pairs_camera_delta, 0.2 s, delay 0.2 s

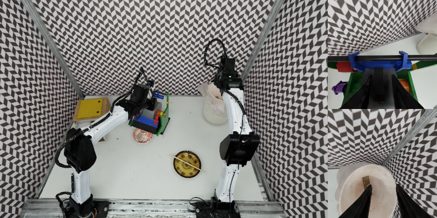R 339 -163 837, 45 -26 86, 87 -10 -49, 50. L -66 -51 903, 32 -21 93, 92 30 -25, 41. Camera 887, -1 -63 -78

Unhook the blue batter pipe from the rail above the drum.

R: position x=+0 y=+0 z=+0 grip=+1 | L: position x=-1 y=-9 z=-3 rotation rx=+0.9 ry=+0.9 rz=-0.6 grip=-1
